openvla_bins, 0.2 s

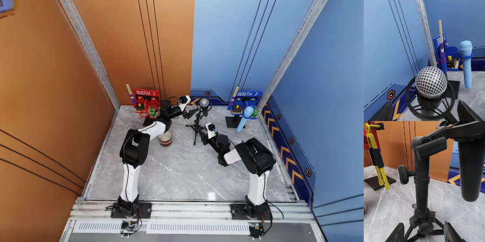R 134 56 958, -50 -62 60, 86 -40 31, 47. L 73 -99 889, 90 -38 20, 43 83 -36, 76. Camera 892, -1 -63 -78

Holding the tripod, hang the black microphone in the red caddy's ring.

126 127 131 128 128 128 127 131 126 129 130 129 129 208
